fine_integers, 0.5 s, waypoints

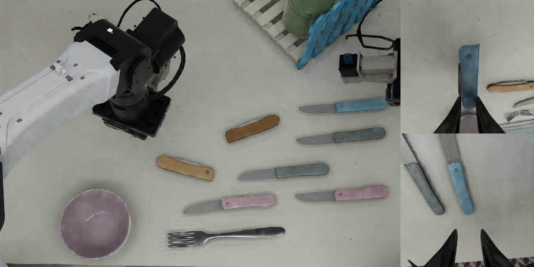R 345 -322 57, 3 -2 -100, 99 -12 3, 35. L 279 111 62, -2 2 -100, -36 -93 -2, 23. Camera -2 -3 853, 32 1 -95, 1 -100 -1
34457,-32214,5693,23260,20566,127,3493,27882,11123,6238,-30684,5774,323,2250

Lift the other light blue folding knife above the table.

34434,-32212,5673,23272,20560,119,3572,29145,6489,4550,-31394,760,216,0
